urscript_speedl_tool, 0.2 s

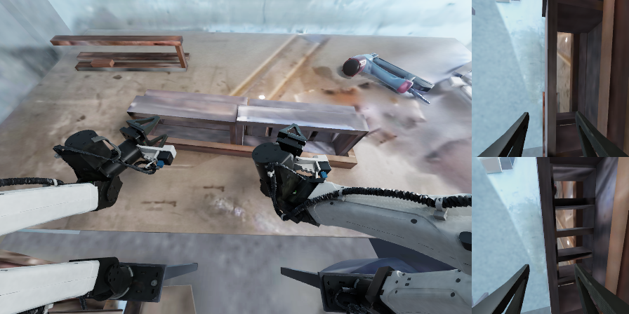R 151 401 299, 39 17 91, -9 99 -14, 66. L -231 406 334, 51 15 85, -1 99 -17, 67. Camera 570, -1 87 50, 100 1 0

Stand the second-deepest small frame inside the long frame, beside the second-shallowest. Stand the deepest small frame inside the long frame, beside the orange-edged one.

speedl(in_tool([0.006, 0.004, -0.001, -0.01, 0.02, -0.04]), a=5) # right
rq_move(73) # right
speedl(in_tool([0.000, 0.000, 0.000, -0.01, 0.00, 0.01]), a=5) # left
rq_move(73) # left
